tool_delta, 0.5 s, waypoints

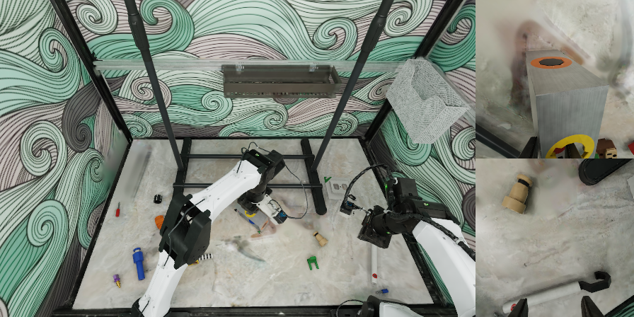R 393 701 285, -7 97 24, 54 -16 83, 40. L 60 728 373, 0 100 0, -66 0 -75, 21. Camera 844, 1 78 63, 100 -1 0

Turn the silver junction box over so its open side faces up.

R500500500500500500501 L502508494497503472479
